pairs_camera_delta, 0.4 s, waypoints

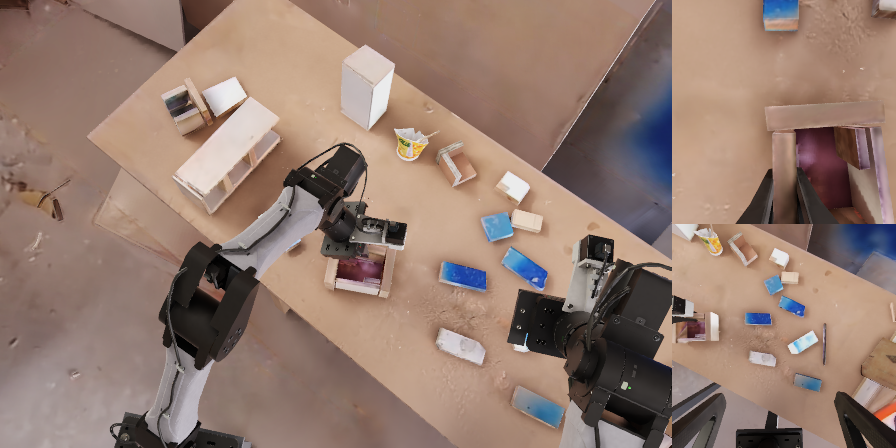R 288 118 761, 10 -10 99, 97 21 -8, 92. L 52 45 1073, 46 43 77, -24 90 -36, 17. Camera 1060, 0 -36 -93

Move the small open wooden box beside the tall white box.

L: position x=+4 y=-22 z=-45 rotation rx=+1.0 ry=+1.0 rz=-0.4 grip=-14
